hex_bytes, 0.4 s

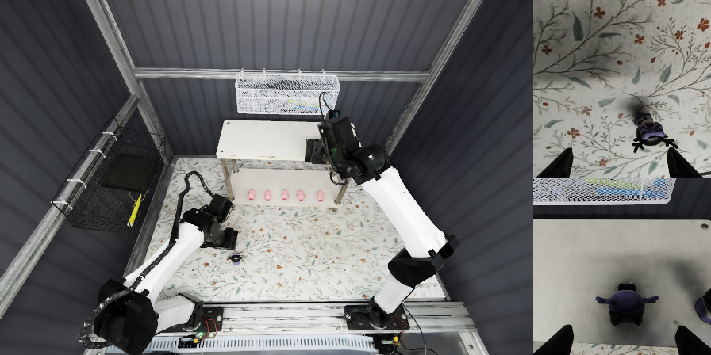R 181 490 528, -2 54 84, 100 2 1, 82. L -147 772 334, 8 98 19, 99 -7 -10, 75. Camera 885, 1 77 64, 100 -1 0

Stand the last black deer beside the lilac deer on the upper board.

60095D75B84A6BE79020372F9638DF88569E6E036D
